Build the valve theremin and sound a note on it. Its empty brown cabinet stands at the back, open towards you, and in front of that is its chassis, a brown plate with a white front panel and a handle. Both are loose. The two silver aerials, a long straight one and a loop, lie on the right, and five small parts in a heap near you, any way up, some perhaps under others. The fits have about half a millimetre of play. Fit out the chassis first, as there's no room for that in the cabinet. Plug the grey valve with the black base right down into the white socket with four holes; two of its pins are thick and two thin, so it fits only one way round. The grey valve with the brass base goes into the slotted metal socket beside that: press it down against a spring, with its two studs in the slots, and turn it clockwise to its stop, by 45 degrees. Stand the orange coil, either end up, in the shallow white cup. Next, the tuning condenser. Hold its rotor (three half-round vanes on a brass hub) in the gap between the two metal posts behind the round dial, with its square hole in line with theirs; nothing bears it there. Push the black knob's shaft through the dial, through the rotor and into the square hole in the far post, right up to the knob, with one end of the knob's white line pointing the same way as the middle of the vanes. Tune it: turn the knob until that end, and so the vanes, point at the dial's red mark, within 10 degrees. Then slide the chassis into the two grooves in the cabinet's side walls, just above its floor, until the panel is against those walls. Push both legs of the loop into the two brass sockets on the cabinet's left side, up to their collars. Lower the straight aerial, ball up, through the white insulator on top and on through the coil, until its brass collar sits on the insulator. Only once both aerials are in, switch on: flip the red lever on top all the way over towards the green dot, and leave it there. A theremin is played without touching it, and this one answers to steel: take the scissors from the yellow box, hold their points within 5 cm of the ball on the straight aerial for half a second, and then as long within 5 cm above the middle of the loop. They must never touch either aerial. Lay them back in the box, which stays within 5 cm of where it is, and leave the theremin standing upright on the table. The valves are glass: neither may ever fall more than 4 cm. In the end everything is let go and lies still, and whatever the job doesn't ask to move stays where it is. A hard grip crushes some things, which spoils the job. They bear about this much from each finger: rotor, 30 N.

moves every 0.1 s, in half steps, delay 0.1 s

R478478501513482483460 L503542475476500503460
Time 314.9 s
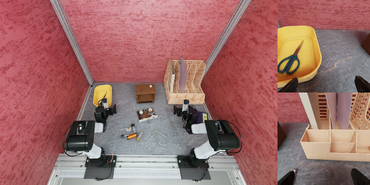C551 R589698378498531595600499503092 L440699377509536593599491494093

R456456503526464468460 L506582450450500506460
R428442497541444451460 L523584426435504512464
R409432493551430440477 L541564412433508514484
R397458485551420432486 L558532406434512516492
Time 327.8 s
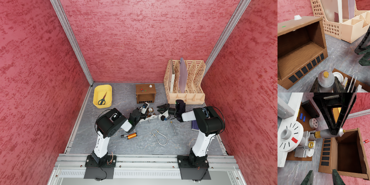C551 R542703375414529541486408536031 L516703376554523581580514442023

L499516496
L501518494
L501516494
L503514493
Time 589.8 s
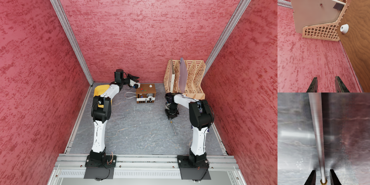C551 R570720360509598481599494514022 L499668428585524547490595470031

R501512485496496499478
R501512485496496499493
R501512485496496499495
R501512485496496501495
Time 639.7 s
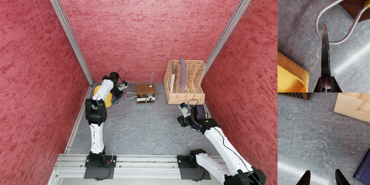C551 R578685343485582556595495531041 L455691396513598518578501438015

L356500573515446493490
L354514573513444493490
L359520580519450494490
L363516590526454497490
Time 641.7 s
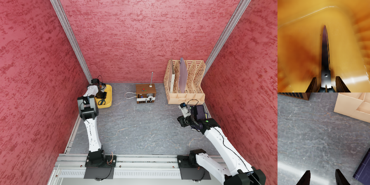C551 R578685343485582556595495531041 L415719411505595530598501483032

L497504505
L501502504
hold
hold
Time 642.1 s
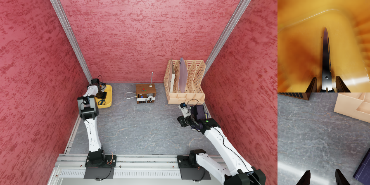C551 R578685343485582556595495531041 L415719412505595531598501483033

L502500489496500499500
L504496479489500498500
L505478474487500497500
L504462473487500497500
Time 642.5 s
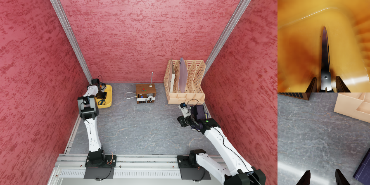C551 R578685343485582556595495531041 L415719411505595530598500482033

L503438475487500499500
L503418483492500500500
L500400490
L500394490
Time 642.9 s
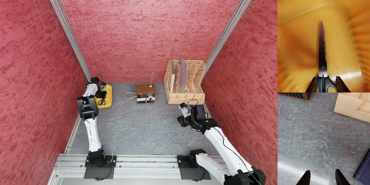C551 R578685343485582556595495531041 L415713409506597525598498482033

L499392494502500502500
L498396500504500501500
L497414505507500503500
L496426509509500502500
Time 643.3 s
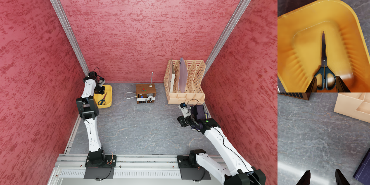C551 R578685343485582556595495531041 L415699411506596528598499482033

L498462500
L499484494
L500494492
L499494494
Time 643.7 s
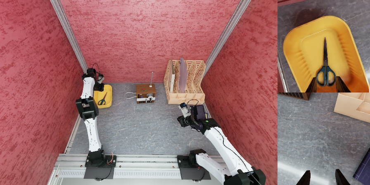C551 R578685343485582556595495531041 L415693413505595531598501482033

L499488496
L497486496
L498486498
L498490498
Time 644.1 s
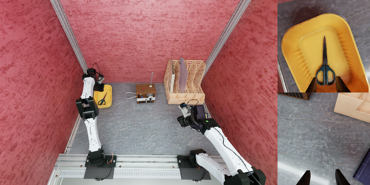C551 R578685343485582556595495531041 L415693412505595530598500482033

L498492498
hold
hold
hold
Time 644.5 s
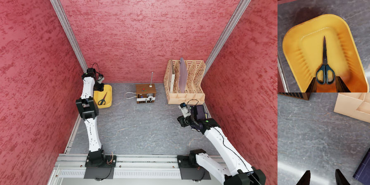C551 R578685343485582556595495531041 L415692412505595531598500482033

hold
hold
hold
hold
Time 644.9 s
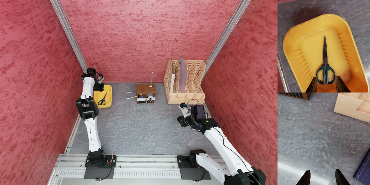C551 R578685343485582556595495531041 L415692412505595531598500483033

hold
hold
hold
hold
